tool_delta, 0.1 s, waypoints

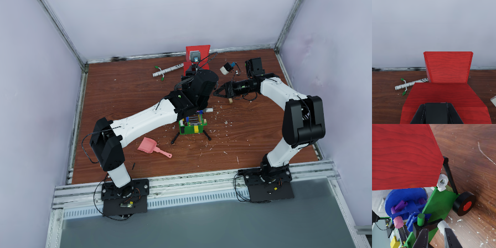R 121 776 552, -86 50 11, 48 72 50, 15. L 18 614 551, -7 23 97, 100 0 7, 18. Camera 936, -2 89 46, 100 2 0

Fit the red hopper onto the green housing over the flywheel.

R488499513505497496501 L484496505503500500482
